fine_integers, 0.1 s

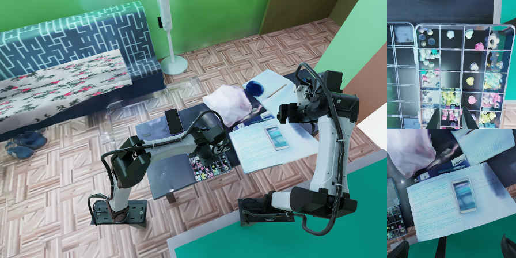R 277 -359 315, 48 -1 -88, 0 -100 2, 92. L 223 -67 64, 11 -22 -97, -95 -32 -3, 21. Camera -140 1 926, 51 0 -86, -1 -100 0
27736,-35944,31528,30255,131,7790,9180,22268,-6725,6447,24396,-17524,3381,2084

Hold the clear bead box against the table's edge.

27737,-35944,31533,30254,131,7793,9180,22199,-7640,6822,23994,-17650,3502,2056
